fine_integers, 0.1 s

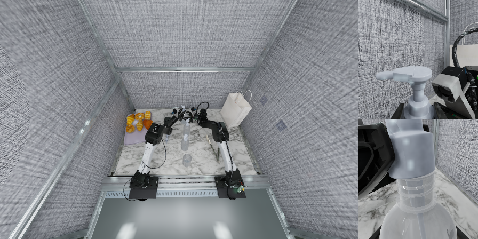R 554 -1 110, 18 98 -1, 98 -18 -1, 65. L 545 11 192, 60 -73 34, -76 -64 -5, 29. Camera -120 56 905, 62 -1 -79, -1 -100 0
55414,-100,10978,-13548,-11142,-13255,6480,54528,1123,19177,13435,-6815,19522,2881

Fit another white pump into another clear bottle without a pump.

55453,-116,10982,-13548,-11142,-13255,6060,54628,758,18299,13551,-7050,19406,1797
